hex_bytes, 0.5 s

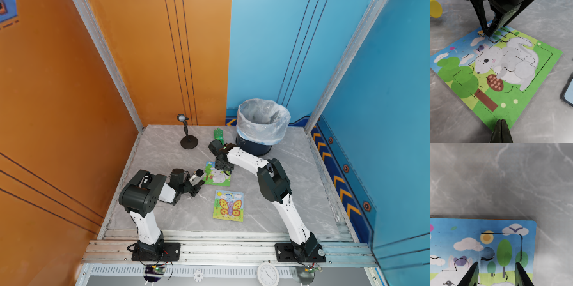R 50 869 537, 3 95 30, 99 0 -11, 33. L -70 880 448, 71 51 48, 55 2 -83, 0. Camera 897, 0 77 64, 100 1 0

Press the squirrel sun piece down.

7E7803846800800800C4D800800800800800800FFF
